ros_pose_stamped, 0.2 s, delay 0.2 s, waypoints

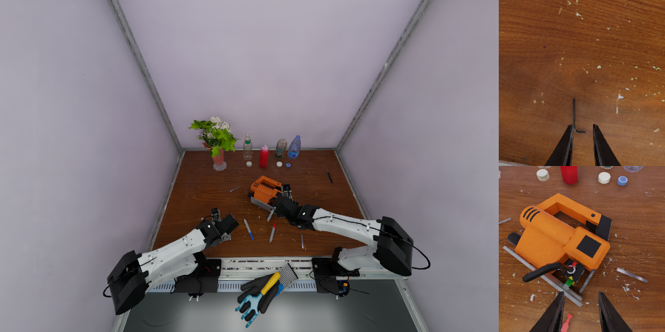R 263 -86 126, 70 7 -71, 8 -100 -2, 36. L 143 222 58, 38 6 -92, 23 -97 3, 20. Camera -116 87 895, 63 -1 -78, -1 -100 1
right_pose: {position: {x: 0.2629, y: -0.0861, z: 0.1262}, orientation: {x: -0.925, y: -0.032, z: -0.379, w: 0.024}}
right_gripper: {position: 0.0359}
left_pose: {position: {x: 0.1431, y: 0.2216, z: 0.0577}, orientation: {x: -0.974, y: -0.114, z: -0.194, w: 0.007}}
left_gripper: {position: 0.0204}

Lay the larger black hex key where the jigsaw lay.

right_pose: {position: {x: 0.2745, y: -0.0697, z: 0.1399}, orientation: {x: -0.814, y: -0.153, z: -0.546, w: 0.124}}
right_gripper: {position: 0.0355}
left_pose: {position: {x: 0.1368, y: 0.2253, z: 0.0538}, orientation: {x: -0.978, y: -0.109, z: -0.175, w: 0.018}}
left_gripper: {position: 0.0199}
